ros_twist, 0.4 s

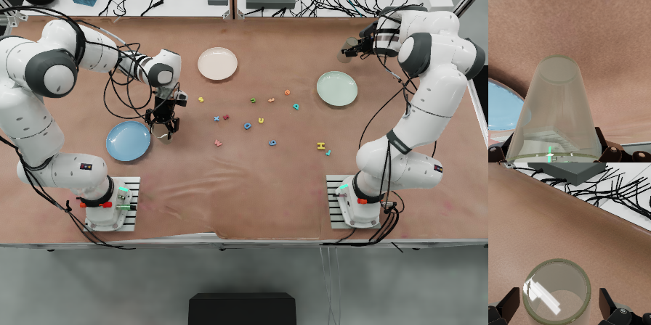R 726 -574 68, 58 46 -67, 63 -78 0, 89. L 242 319 83, -64 25 -72, -36 -93 0, 80. Camera -276 -23 1193, 33 -2 -94, -2 -100 1

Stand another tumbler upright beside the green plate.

right_twist: {linear: {x: 0.003, y: -0.001, z: -0.002}, angular: {x: -0.01, y: 0.00, z: -0.01}}
right_gripper: {position: 0.048}
left_twist: {linear: {x: 0.000, y: 0.000, z: 0.000}, angular: {x: 0.00, y: 0.00, z: 0.00}}
left_gripper: {position: 0.058}
